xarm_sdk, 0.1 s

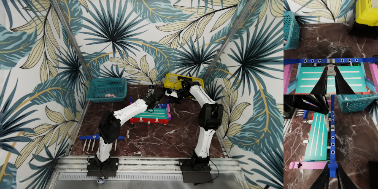R 417 -160 160, 2 70 -72, 100 -4 -1, 18. L 400 -8 191, 69 -3 -73, -4 -100 0, 17. Camera -114 68 893, 63 -1 -78, 0 -100 2
right.set_servo_cartesian([416.7, -159.9, 160.5, -179.4, -44.1, 87.2])
right.set_gripper_position(164)
left.set_servo_cartesian([399.8, -8.1, 191.4, -179.6, -43.4, -2.7])
left.set_gripper_position(159)

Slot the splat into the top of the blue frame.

right.set_servo_cartesian([416.8, -159.9, 160.2, -179.3, -44.2, 87.2])
right.set_gripper_position(0)
left.set_servo_cartesian([402.8, -9.2, 194.5, -179.9, -43.8, -2.4])
left.set_gripper_position(0)
